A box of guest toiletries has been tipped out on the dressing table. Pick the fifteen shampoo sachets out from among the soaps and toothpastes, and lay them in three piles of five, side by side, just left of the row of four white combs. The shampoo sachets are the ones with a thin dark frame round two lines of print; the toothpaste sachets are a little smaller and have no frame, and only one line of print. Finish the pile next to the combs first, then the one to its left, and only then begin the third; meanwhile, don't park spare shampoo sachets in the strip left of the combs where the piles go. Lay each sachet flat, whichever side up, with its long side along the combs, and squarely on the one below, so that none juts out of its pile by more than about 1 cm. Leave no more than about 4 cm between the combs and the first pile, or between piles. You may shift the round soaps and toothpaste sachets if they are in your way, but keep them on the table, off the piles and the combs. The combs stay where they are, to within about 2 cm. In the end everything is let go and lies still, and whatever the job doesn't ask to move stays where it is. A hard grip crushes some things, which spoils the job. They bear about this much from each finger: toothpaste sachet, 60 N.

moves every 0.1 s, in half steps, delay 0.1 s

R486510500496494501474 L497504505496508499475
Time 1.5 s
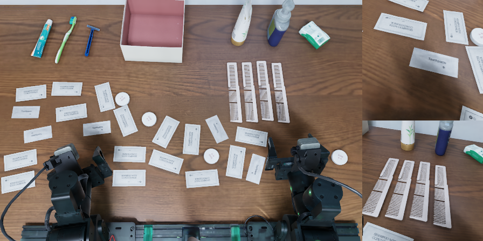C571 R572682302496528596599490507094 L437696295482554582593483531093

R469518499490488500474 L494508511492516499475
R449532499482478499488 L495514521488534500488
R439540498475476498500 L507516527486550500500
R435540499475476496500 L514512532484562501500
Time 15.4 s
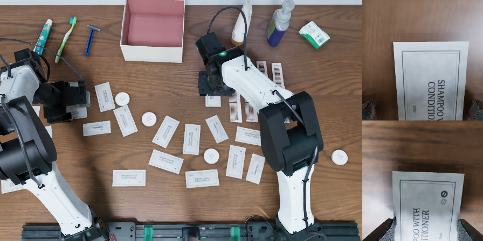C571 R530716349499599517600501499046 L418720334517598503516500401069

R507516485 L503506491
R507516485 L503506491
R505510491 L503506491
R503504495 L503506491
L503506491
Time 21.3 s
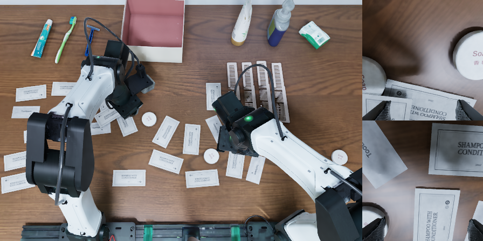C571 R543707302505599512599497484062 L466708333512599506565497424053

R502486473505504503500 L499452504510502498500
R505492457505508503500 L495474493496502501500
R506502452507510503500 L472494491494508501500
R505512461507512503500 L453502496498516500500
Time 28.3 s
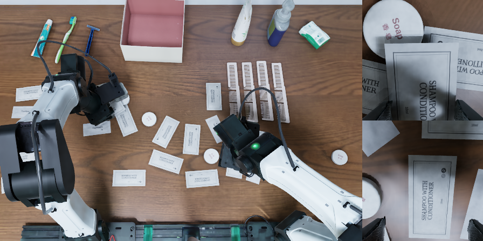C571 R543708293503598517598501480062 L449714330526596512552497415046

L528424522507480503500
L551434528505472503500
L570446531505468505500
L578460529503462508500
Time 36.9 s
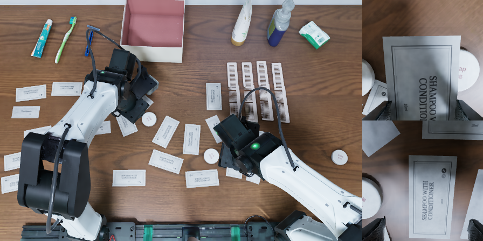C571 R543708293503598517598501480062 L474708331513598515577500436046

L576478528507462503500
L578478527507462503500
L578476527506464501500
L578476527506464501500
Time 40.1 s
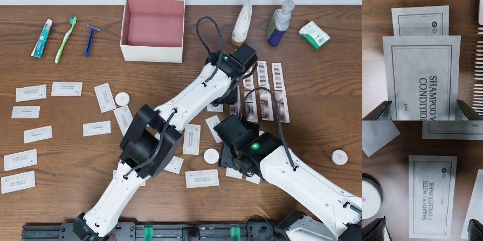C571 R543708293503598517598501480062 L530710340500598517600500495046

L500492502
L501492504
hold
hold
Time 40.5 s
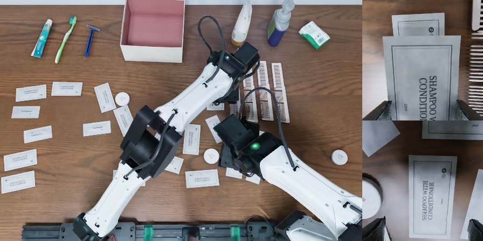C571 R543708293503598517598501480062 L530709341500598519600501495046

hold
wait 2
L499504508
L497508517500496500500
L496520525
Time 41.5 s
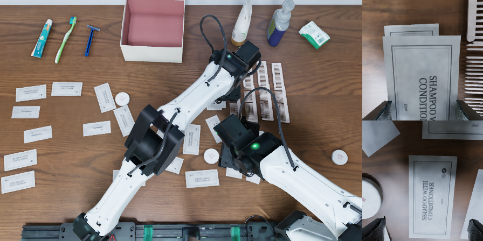C571 R543708293503598517598501480062 L531712343500598519600501496046

L488506510
L489508508
L489518508
L489524506
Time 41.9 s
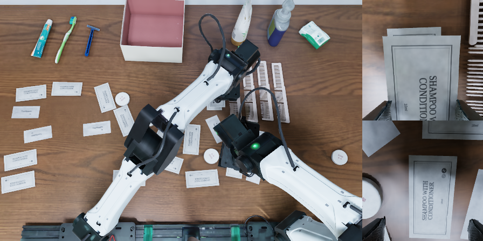C571 R543708293503598517598501480062 L531711344500598519600501497046

L492528503
L493532497
L491532493494500503500
L490534491494500503500
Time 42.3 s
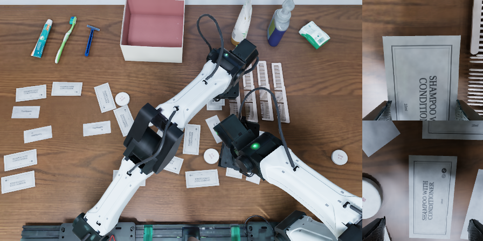C571 R543708293503598517598501480062 L531712345501598521600500497046

L490536491494500503500
L490534491494500503500
L491528493494500503500
L491524493
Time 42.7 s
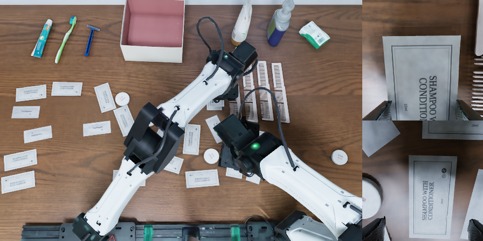C571 R543708293503598517598501480062 L531715345501598520600500497046

L491522493
L491520493
L493518493
L493516495
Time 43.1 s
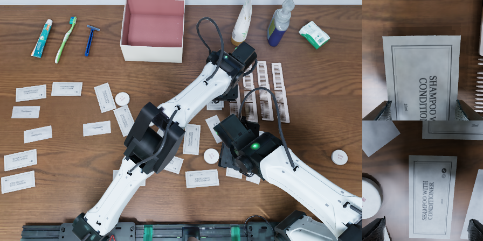C571 R543708293503598517598501480062 L530716345500598519600501498046

L497510496
L499506496
L502504498
hold
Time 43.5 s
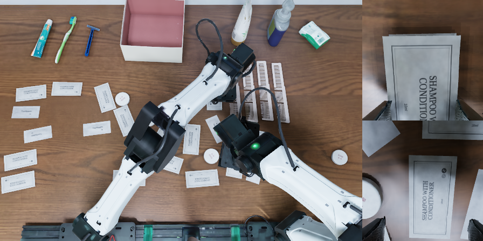C571 R543708293503598517598501480062 L529717345499598518600502498046

hold
hold
L505458505507500495516
L510416510514500487516
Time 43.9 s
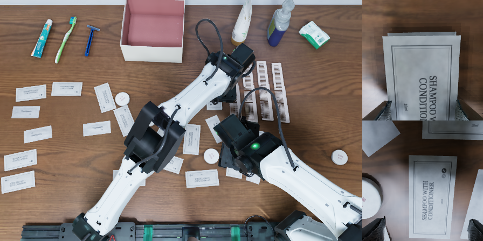C571 R543708293503598517598501480062 L530717344499598518600501498052

L508408509512502490510
L505398505511504492500
L490402491507518495500
L481408483507532495500
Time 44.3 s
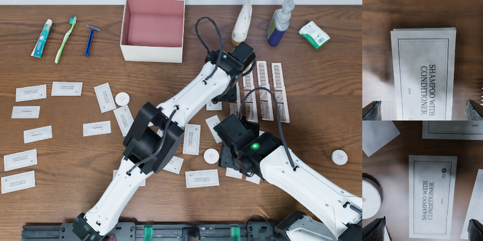C571 R543708293503598517598501480062 L529714344499598518600502496061

L461424462506542497500
L450444454504546497500
L466456465504536497500
L465462463504538497500
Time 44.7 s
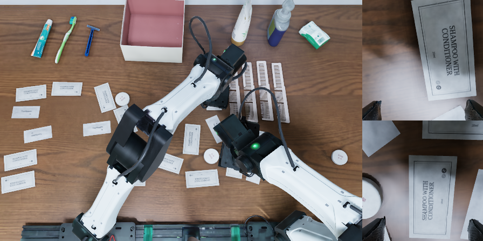C571 R543708293503598517598501480062 L521710336500599515598503478061

L460466458505542495500
L448460444505546495500
L446452446507548493500
L448450448507550493500
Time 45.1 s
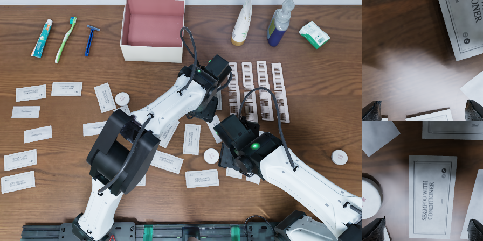C571 R543708293503598517598501480062 L512711328503599513592502460061

L448454448507552493500
L450460446507554493500
L450464444507554493500
L450464446507554493500
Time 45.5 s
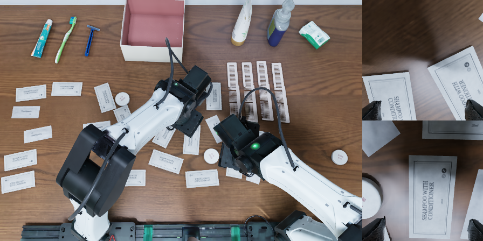C571 R543708293503598517598501480062 L501710318507599510580501440061

L450466448507554493500
L452468447507554493500
L452470445507554493500
L452472445507554493500
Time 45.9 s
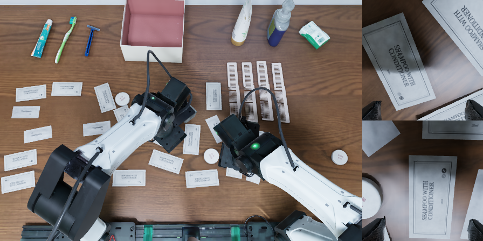C571 R543708293503598517598501480062 L491708308510599507564499423061

L452472445507554493500
L452476443507554493500
L449478442507556493500
L449482440505556493500
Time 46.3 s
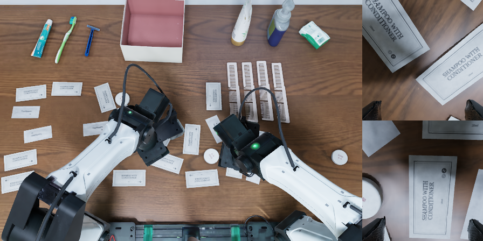C571 R543708293503598517598501480062 L483707300513599505548499412061

L449484442505556495500
L471484460507544495500
L476488466507540493500
L474494466505538493500
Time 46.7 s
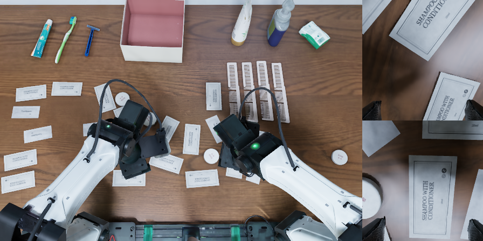C571 R543708293503598517598501480062 L474707292514599502526498403061

L471496462503536495500
L483492474505528495500
L490494479505524495500
L490496479505522493500
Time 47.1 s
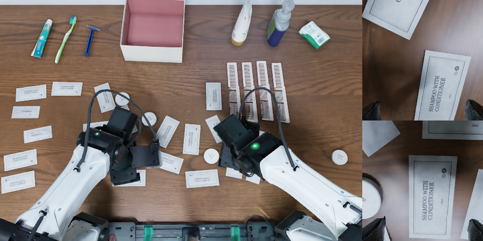C571 R543708293503598517598501480062 L469708287514599500513498401061

L488500480503520493500
L491498481503518495500
L495496483503518495500
L496498487505516495500
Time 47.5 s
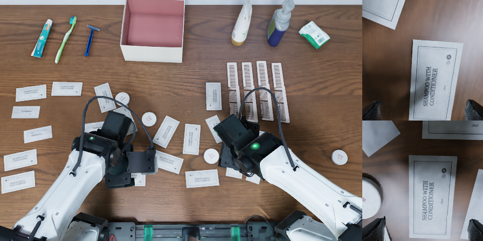C571 R543708293503598517598501480062 L467709285515599499507498400061

L496500489505516495500
L498502488503514495500
L501496492503512495500
L504492497505508493500
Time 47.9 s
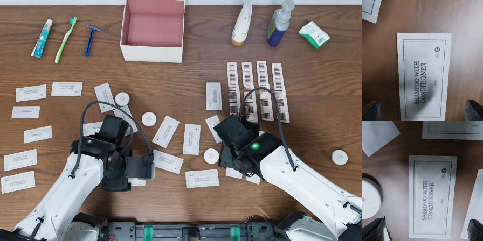C571 R543708293503598517598501480062 L465711282514599497501496400061

L506490499505506493500
L506490499505504493500
L506490501505504495500
L506490501505502495500
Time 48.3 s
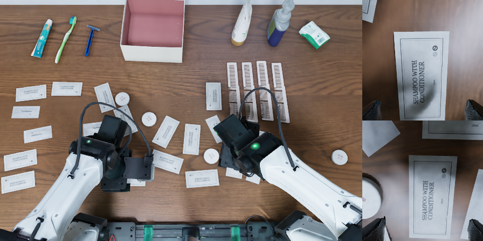C571 R543708293503598517598501480062 L465711282515599497499497400061

L506492499503502495500
L504496497
hold
hold
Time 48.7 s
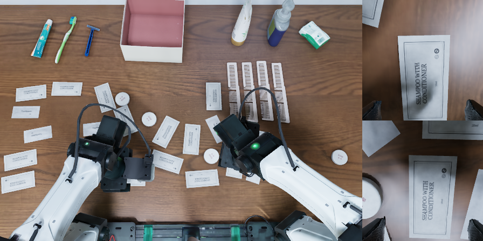C571 R543708293503598517598501480062 L466710282517599499498499400061

hold
hold
L500516500
L500528500
L502534498
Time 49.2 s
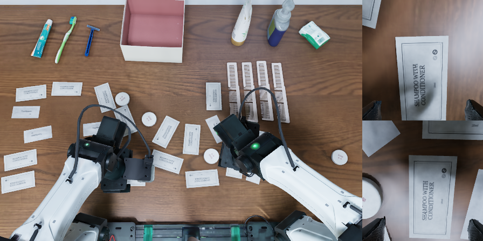C571 R543708293503598517598501480062 L466712282517598499498500400061

L501532496498498502500
L501528496
L500524498
L500524498
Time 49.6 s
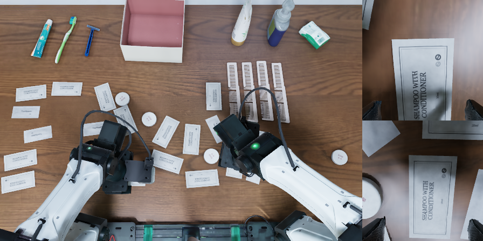C571 R543708293503598517598501480062 L466716282518598500498501400061

L500520498
L499520496
L500520498
L500516498
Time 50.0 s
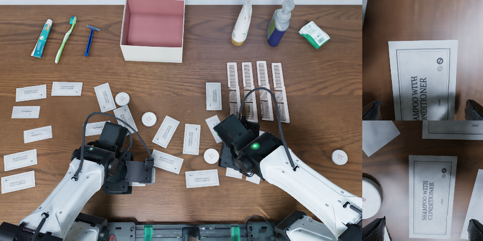C571 R543708293503598517598501480062 L466719282518598500498501400061

L500512498496496503500
L500508500
L500508498
L500506498
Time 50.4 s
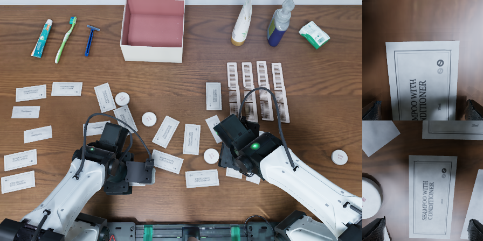C571 R543708293503598517598501480062 L466719282518598500498500400061

L500506498
L500504500
hold
hold
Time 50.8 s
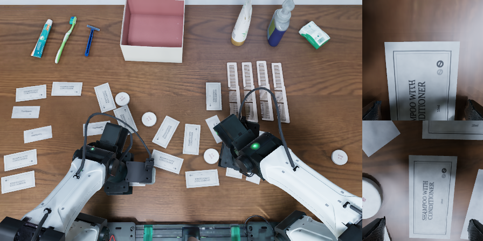C571 R543708293503598517598501480062 L466720282517598499500499400061

hold
hold
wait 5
L500504500498502502479
L500504500498502502479
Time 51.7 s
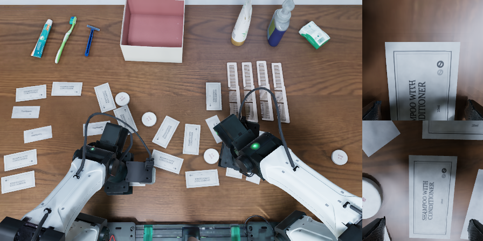C571 R543708293503598517598501480062 L466720282518598500500500400051

L499502496496502503490
L497502496496502503495
L497502496496502503495
L500502498498502500495
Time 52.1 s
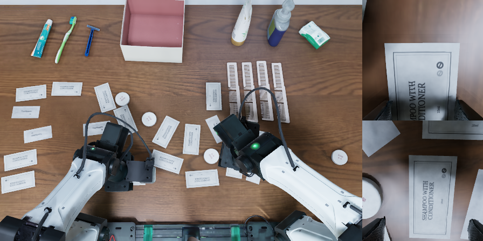C571 R543708293503598517598501480062 L466720283517598500500500400046

R504530499498500500500 L502488510508502499505
R510560498496500499500 L505472519517502495500
R514570489491500495500 L504454513515500495500
R517562481489500494500 L501442506508498499500
R510540486493500497500 L506434509500484500500
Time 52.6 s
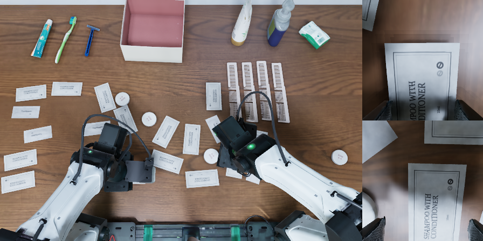C571 R543716294503598517598501480062 L466716281518598502500501400046

R510530488 L515424528502472500500
R510522488 L532432545504464499500
R508518488 L542444558504458499500
R509514490 L550464565502454502500
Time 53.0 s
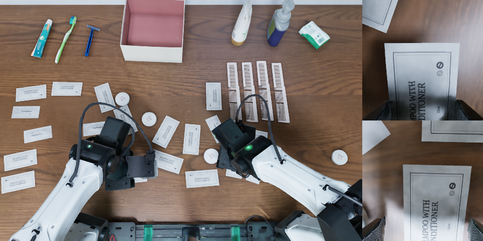C571 R543718294503598517598501480062 L470707285518598502513500401046

R508514488 L552478564498450502500
R508512488 L554484568500450502500
R508512488 L558482575506450501500
R507510493 L558482577506450501500
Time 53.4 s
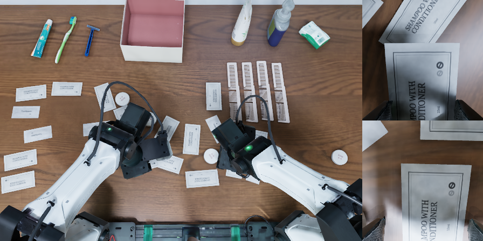C571 R544719293503599516598500479062 L479707293515599502534497406046

R506506497 L558482575506450501500
R504502497 L558484577506450501500
R504502497 L560484577508450501500
R504502497 L560484579508450501500
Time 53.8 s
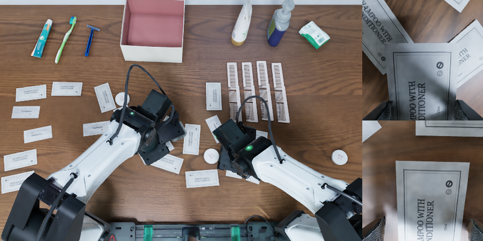C571 R544719293503599515598500480062 L488707302513599505554497416046

R504502497 L560482579508450501500
R504502497 L558482579508450501500
R502502498 L558484577508450501500
R502502498 L557484573508452501500
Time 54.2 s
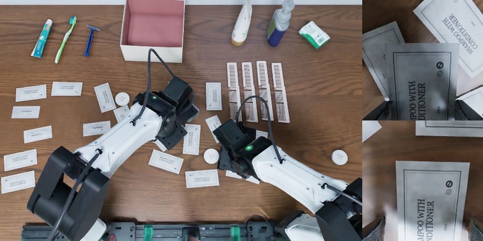C571 R544719293503599515598500480062 L498707313512599509571498430046

R502502498 L557484573506452501500
R502502498 L557484573506452501500
R502502498 L557486573506452501500
R502502498 L557486573508452501500
